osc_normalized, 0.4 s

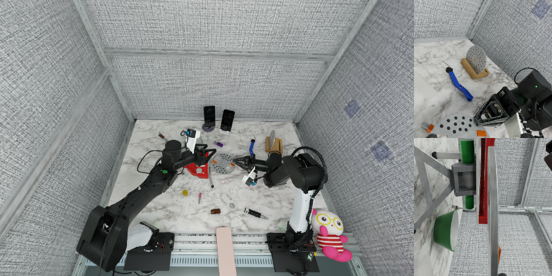R 343 -82 124, 18 98 2, -5 -1 100, 4. L 323 57 266, 53 -83 -17, -70 -54 47, 59. Camera -100 82 882, 62 -2 -79, 0 -100 2

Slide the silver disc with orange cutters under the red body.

[0.000, 0.003, 0.002, 0.005, -0.004, -0.002, 1.00, 0.000, 0.000, 0.000, 0.000, 0.000, 0.000, -0.21]
